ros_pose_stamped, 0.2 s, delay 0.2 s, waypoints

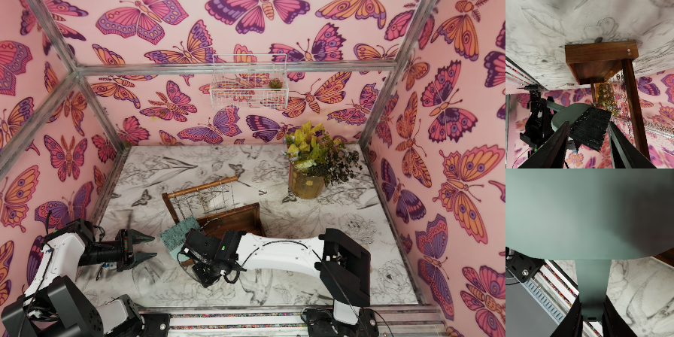R 124 89 110, 11 36 -93, 67 -71 -20, 21. L 187 258 149, 32 -76 -56, 94 32 11, 48. Camera -121 -51 885, 63 0 -77, -2 -100 -1
right_pose: {position: {x: 0.1239, y: 0.0887, z: 0.1103}, orientation: {x: -0.917, y: -0.348, z: -0.117, w: 0.154}}
right_gripper: {position: 0.0214}
left_pose: {position: {x: 0.1874, y: 0.2582, z: 0.1487}, orientation: {x: 0.536, y: 0.703, z: -0.230, w: 0.407}}
left_gripper: {position: 0.0480}

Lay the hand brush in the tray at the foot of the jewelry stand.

right_pose: {position: {x: 0.1081, y: 0.0660, z: 0.0958}, orientation: {x: -0.969, y: -0.240, z: 0.024, w: 0.052}}
right_gripper: {position: 0.0000}
left_pose: {position: {x: 0.1877, y: 0.2577, z: 0.1488}, orientation: {x: 0.539, y: 0.698, z: -0.234, w: 0.409}}
left_gripper: {position: 0.0484}
